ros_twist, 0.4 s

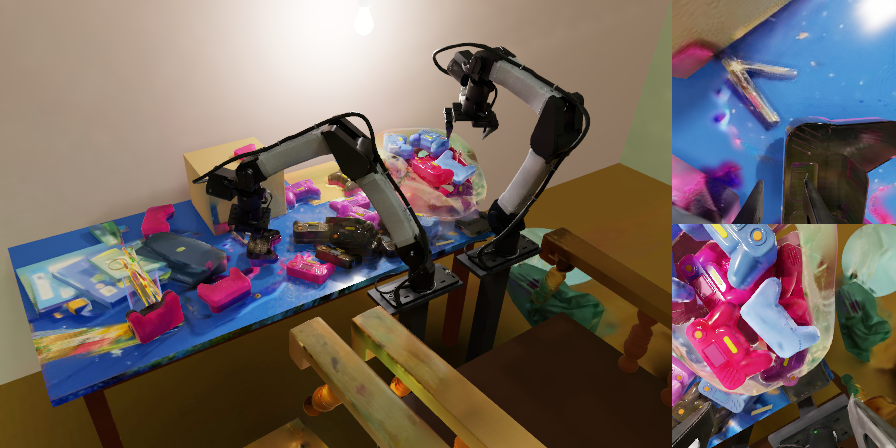R 228 -168 256, 32 -19 -93, -50 -87 0, 91. L 347 438 59, 35 -7 -93, -51 -85 -12, 25. Camera -777 828 864, 72 -42 -55, -50 -86 0

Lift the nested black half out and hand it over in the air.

right_twist: {linear: {x: 0.000, y: 0.000, z: 0.000}, angular: {x: 0.00, y: 0.00, z: 0.00}}
right_gripper: {position: 0.092}
left_twist: {linear: {x: 0.023, y: -0.012, z: 0.005}, angular: {x: 0.12, y: 0.30, z: 0.12}}
left_gripper: {position: 0.025}
